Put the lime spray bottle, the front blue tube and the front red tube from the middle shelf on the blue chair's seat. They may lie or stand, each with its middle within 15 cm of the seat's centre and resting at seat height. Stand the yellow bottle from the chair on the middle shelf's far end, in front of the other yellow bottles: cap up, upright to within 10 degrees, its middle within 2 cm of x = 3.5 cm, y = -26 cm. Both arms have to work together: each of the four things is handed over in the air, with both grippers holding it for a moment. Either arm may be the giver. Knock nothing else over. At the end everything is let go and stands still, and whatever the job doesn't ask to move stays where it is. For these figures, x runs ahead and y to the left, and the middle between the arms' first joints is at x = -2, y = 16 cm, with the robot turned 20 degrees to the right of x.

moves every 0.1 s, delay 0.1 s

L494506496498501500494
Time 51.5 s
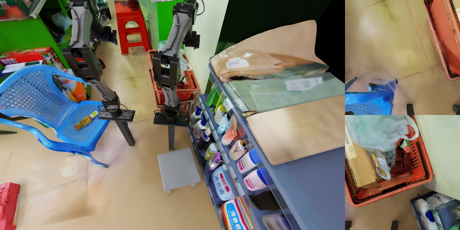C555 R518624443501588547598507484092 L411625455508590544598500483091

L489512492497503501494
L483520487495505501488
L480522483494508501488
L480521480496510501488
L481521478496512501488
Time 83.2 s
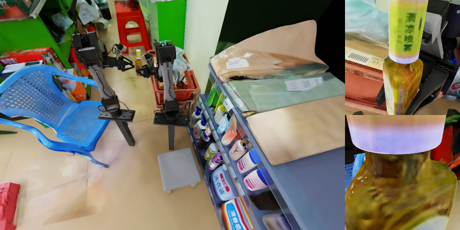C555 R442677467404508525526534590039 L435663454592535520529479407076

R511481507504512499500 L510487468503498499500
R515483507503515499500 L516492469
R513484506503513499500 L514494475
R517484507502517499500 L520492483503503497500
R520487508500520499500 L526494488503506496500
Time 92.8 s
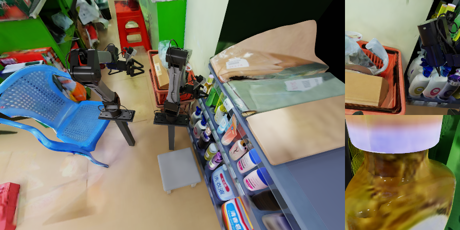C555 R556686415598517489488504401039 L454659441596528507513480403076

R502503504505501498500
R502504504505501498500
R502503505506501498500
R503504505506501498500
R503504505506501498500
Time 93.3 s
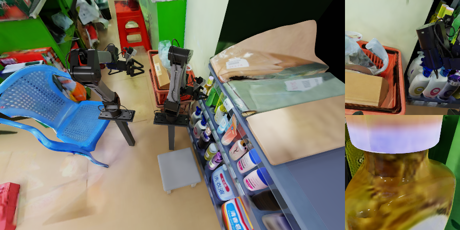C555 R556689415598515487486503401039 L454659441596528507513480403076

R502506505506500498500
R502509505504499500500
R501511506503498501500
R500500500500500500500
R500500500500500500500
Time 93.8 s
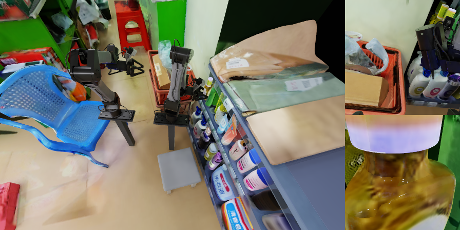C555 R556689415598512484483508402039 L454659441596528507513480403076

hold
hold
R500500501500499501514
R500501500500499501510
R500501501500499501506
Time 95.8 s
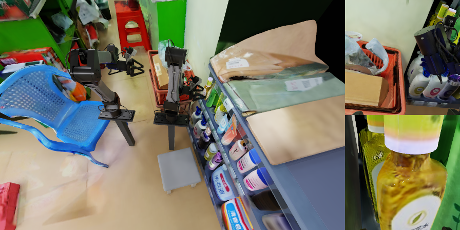C555 R549686417599514495494505400064 L454659441596528507513480403076

R485495499494491506500
R484488496493491506500
R484480493495490505500
R485478488494490504500
R488480482492491504500
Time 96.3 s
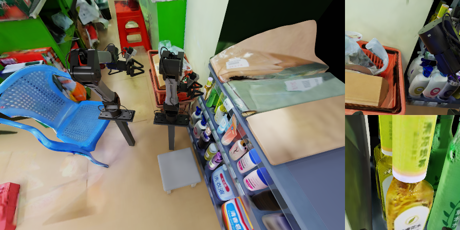C555 R544676416599515504504506400064 L454659441596528507513480403076

R490482478490492504500
R492484477488492504500
R494486476487492504500
R497486476487493505494
R499486477488494505494
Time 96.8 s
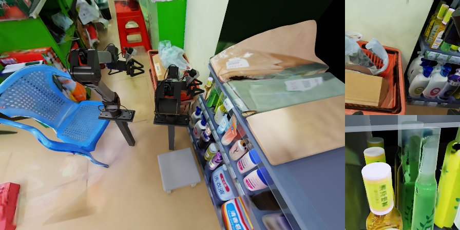C555 R542663406598515511509509401061 L454659441596528507513480403076

R502483477490496505488
R504477477493498505488
R505475479496499505492
R504476481497498504500
R502481485497497504500
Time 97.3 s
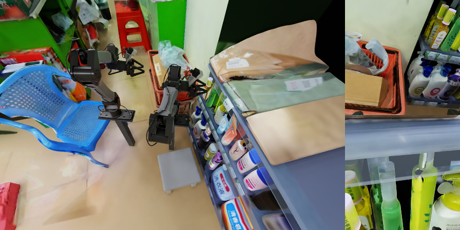C555 R544654395598517506504509401048 L454659441596528507513480403076

R501483489498497503500
R500486495499496503500
R500488497501496502500
R499492501502496502500
R499493504502495502500
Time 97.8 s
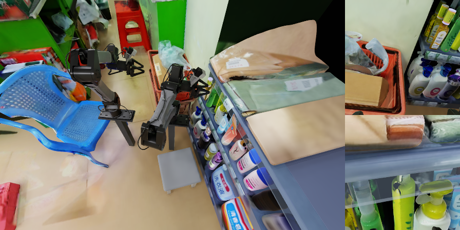C555 R545649389598518502501508400048 L454659441596528507513480403076

R499495506502495502500
R499495506503495502500
R499495506503495501500
R499494506503495501500
R499494506503495501500
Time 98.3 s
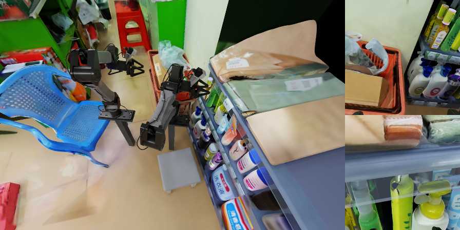C555 R545649389598518503502507400048 L454659441596528507513480403076

R499494506503496501500
R499494506504496501500
R499494506504496501500
R499494506504496501500
R499494506504496501500
R499494506504496501500
R500495505503496501500
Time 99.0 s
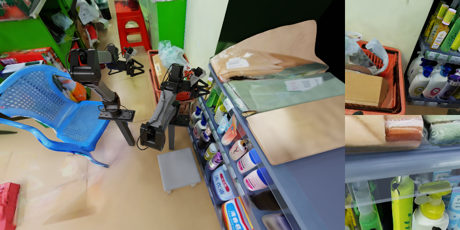C555 R545649390598518504502507400048 L454659441596528507513480403076

R500497505503496501500
R499497505503497501500
R499496505503497500500
R499496505503497500500
R500496504503497500500
R500496504503497500500
R499496505503497500500
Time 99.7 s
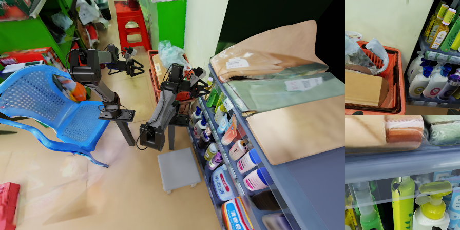C555 R545649390598519504503507400048 L454659441596528507513480403076

R499496505503497500500
R500496505503497500500
R500496504503498500500
R500496504503498500500
R507492512504492498494
R514488518505488495494
R518486517506487491500
R518485521505485488500
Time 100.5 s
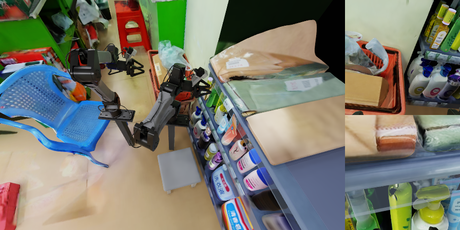C555 R548648388598517503502509400042 L454659441596528507513480403076

R519482521505486485500
R520478518506487483500
R522478515506489482500
R523477514505490482500
R523482516503490484500
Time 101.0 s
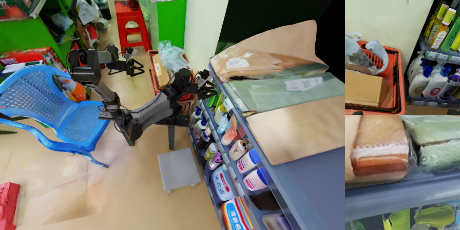C555 R557648386600506504503510401042 L454659441596528507513480403076

R523484516502491485500
R520483514503491485500
R517481513503492485500
R514478511504492485500
R512478511503493486500
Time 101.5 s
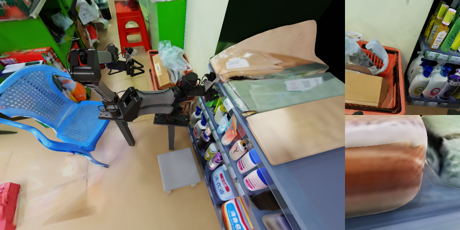C555 R566651387600503505505508400042 L454659441596528507513480403076

R506478510503493487500
R504483510502494489500
R503487508502494491500
R504492507501495493500
R503495507501495494500
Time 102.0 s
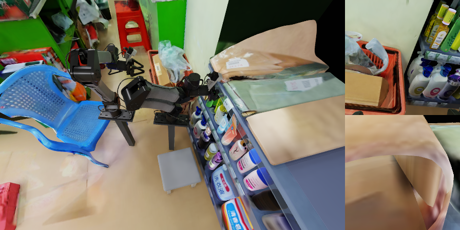C555 R570649388600497506506509401042 L454659441596528507513480403076

R502499507500495496500
R502503506499496498500
R501506506499496499500
R500507505498496500500
R499507505498496501500
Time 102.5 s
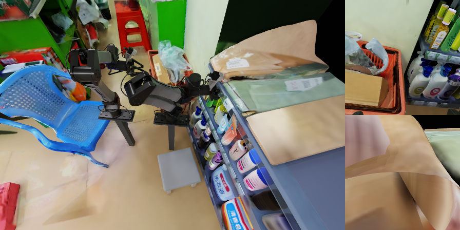C555 R571648388600493506507510401042 L454659441596528507513480403076

R498508505498496501500
R498508505498496501500
R498508505498496501500
R498508505498496501500
R498508505498496501500
R498508505498496501500
R499507505498496501500
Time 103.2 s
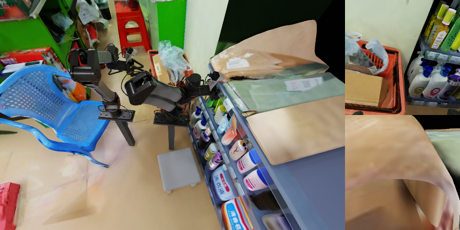C555 R571648389599493507508510401042 L454659441596528507513480403076

R499506505498497501500
R500505504498498502500
R500505504499498502500
R500505504499498502500
R500505504499498502500
R500505504499498502500
R500505504499498502500
R500505504499498502500
R500505504
R500505503
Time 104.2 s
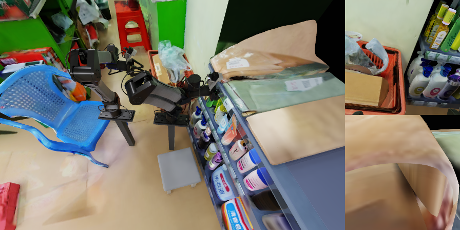C555 R571648389599493509509509401042 L454659441596528507513480403076

R500505502
R500505501
R500504501
R500504501
R500504501
R500504501
R500504501
R500504501
R500504501499500502494
R500504501499500502494
R500504500499500501488
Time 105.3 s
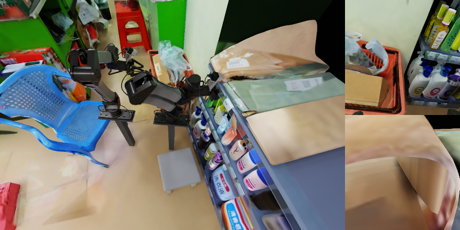C555 R571649389599494509510509401035 L454659441596528507513480403076

R500503500499500501488
R500502500499500501488
R500499500500500500488
R500496500500500499488
R500495499501501498488
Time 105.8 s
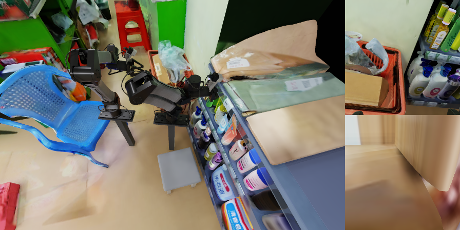C555 R571651390599496510511507401021 L454659441596528507513480403076

R500495499501501498494
R500495499501501498494
R499491499502501497494
R498486499502501497504
R497481499503501495500
R496480499503501495500
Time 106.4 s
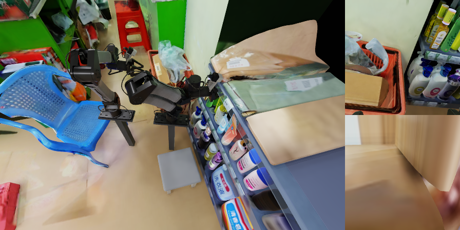C555 R570651390599496511511507401021 L454659441596528507513480403076

R496476500504502494500
R495472501504502493500
R495472500504502493500
R495472498505503494500
R495474497505504495500
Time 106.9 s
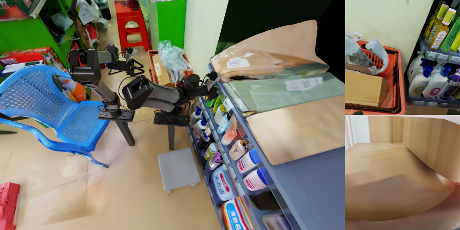C555 R568651391599498513513507401021 L454659441596528507513480403076

R496475497505504496500
R495477497505504497500
R494479497504504498500
R492481497504504499500
R491482496504504501500
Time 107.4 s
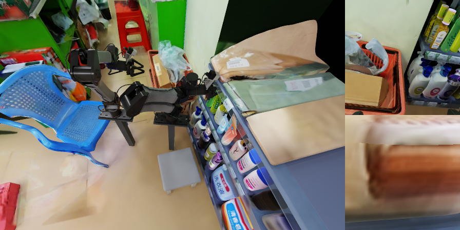C555 R566651393599501513513506401021 L454659441596528507513480403076

R490484494505505504500
R489486492505506506500
R486487490505506508500
R484488489505506510500
R481489487505507513500
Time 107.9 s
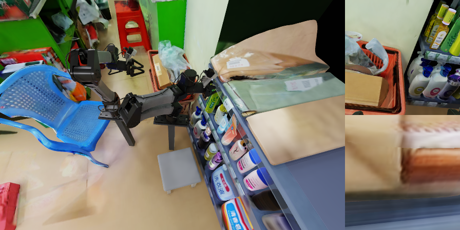C555 R560651393598514513513506401021 L454659441596528507513480403076

R480490486505507516500
R478488489506506515500
R476483492508505512500
R475479507511497506500
R476479518514492501500
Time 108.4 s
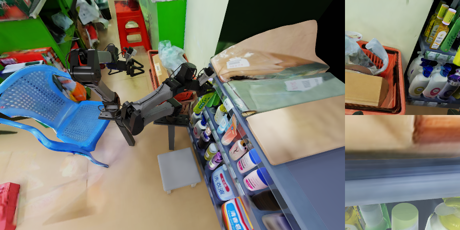C555 R551654396591537520518508402021 L454659441596528507513480403076

R484479513514494498500
R485471515516493496500
R485465520518491495500
R487462519518492494500
R485457522520490494500
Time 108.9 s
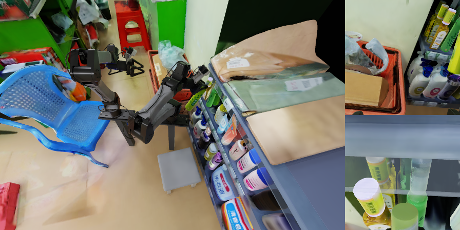C555 R543656405583541538536513407021 L454659441596528507513480403076

R483453523521488494500
R486454520520490494500
R483453522521489495500
R480451524522487497500
R482451522522489497500
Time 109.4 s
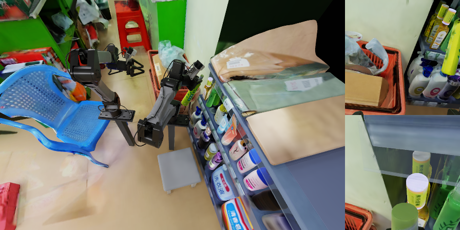C555 R535653416572539558556518419021 L454659441596528507513480403076

R481448522523489498500
R478447525524487499500
R480448523523489499500
R478445524524488501500
R475443526525487502500
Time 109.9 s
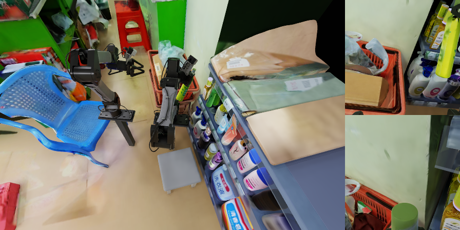C555 R527650423559536572570522432021 L454659441596528507513480403076

R477444524525488502500
R474443525525487503500
R471442525525486504500
R471442523525487504500
R469440523525486505500
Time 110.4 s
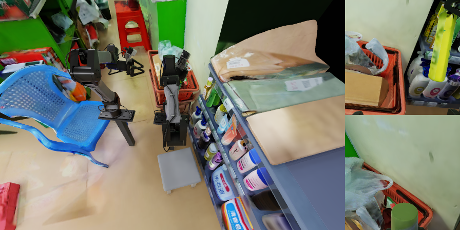C555 R515646432540532586583526451021 L454659441596528507513480403076

R467439522526486506500
R469440521525487507500
R465440521525486508500
R464441520524485508500
R468443517523488508500
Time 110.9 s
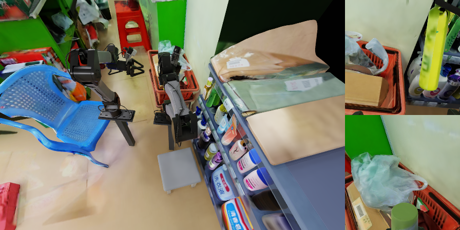C555 R502643440520527594591531472021 L454659441596528507513480403076

R467446516522488508500
R465449515520487507500
R464453515519486507500
R466456514518487507500
R471458511517490507500
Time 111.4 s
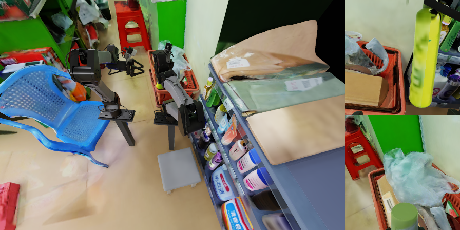C555 R488642446500525597594532492021 L454659441596528507513480403076

R474461509516491507500
R481464507514494507500 L504501500501502500500
R486466506513496507500 L508502500501505500500
R491465505513498507500 L514503501502507500500
R494463504514499507500 L518504503502509500500
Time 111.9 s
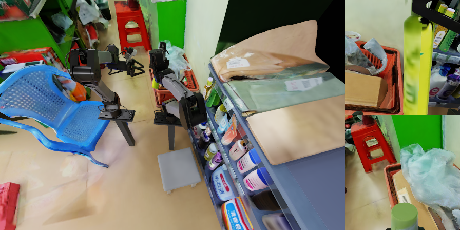C555 R482643448492526596595532499021 L455660440596529504510479403076

R497461503515500508500 L523503506503510500500
R498461503515500508500 L526502509504510500500
R498462503515500508500 L529502509505509499500
R498463503514501508500 L527502509505507499500
R499463503514501508500 L520500510504503500500
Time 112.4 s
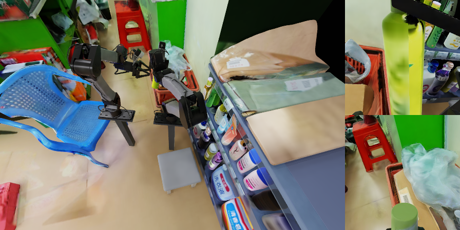C555 R481643448492526596595531500021 L465663438596528490496479402076

R499463503514501508500 L516503509503501500500
R498462503514501508500 L515505508502500501500
R498463503514501508500 L514508506501500502500
R498462503514501508500 L512511504
R499462503514501508500 L510512505500499502500
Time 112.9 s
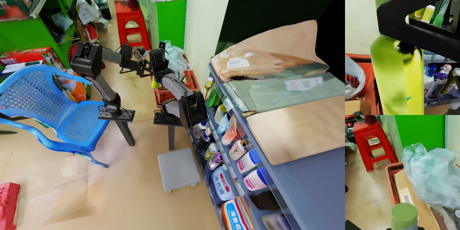C555 R481643448491526596595531500021 L471662439596526487492481402076

R499462503514501508500 L510512504
R499462503514501508500 L508511505
R499462503514501508500 L507510504501499503500
R499462503514501508500 L507510503
R499464503513501508500 L506510503
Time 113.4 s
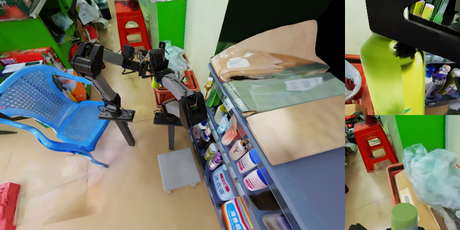C555 R481642448491524597595532501021 L473663438595526485490480403076

R499469503511501507500 L504510504
R500473502510501506500 L502509506
R501475501509501505500 L502509506
R501477501508501505500 L502508505
R501478501507501505500 L502509505
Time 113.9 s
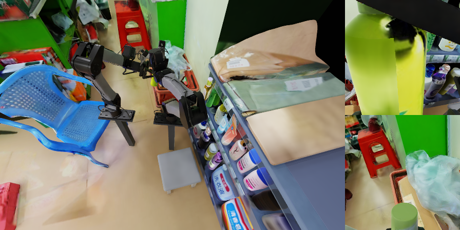C555 R481640449491521597594534502021 L474663437595526485490480403076

R501478501507501504500 L501509505
R501478501507501504500 L501509505
R501478501507501505500 L502509505
R501478501507501504500 L501509505
R501478501507501505500 L501509505
R501478501507501504500 L502509505
R501478501507501504500 L502509505
R501478501507501505500 L501509505
R501478501507501505500 L501509505
R501478501507501504500 L501509505
R501478501507501504500 L501509505
R501478501507501504500 L502509504
R501478501507501505500 L501507504
R501478501507501504500 L501504503
